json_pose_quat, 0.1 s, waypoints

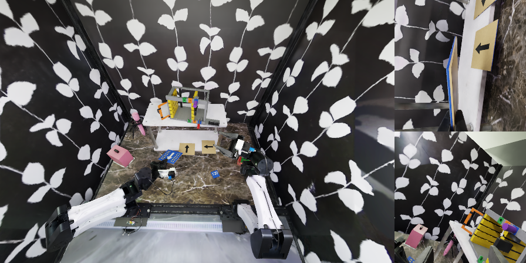R 197 -149 469, 23 93 30, 80 -35 48, 55. L 240 126 178, 87 -43 -24, -33 -14 -93, 3. Camera -125 -57 908, 64 0 -77, 2 -100 2
{"right": {"position": [0.197, -0.149, 0.469], "rotation": [0.316, -0.355, -0.473, -0.742], "gripper": 0.055}, "left": {"position": [0.240, 0.126, 0.178], "rotation": [0.248, -0.506, 0.605, -0.562], "gripper": 0.003}}

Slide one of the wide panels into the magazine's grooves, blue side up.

{"right": {"position": [0.177, -0.124, 0.459], "rotation": [0.367, -0.303, -0.526, -0.705], "gripper": 0.056}, "left": {"position": [0.221, 0.106, 0.208], "rotation": [0.125, -0.486, 0.627, -0.595], "gripper": 0.000}}
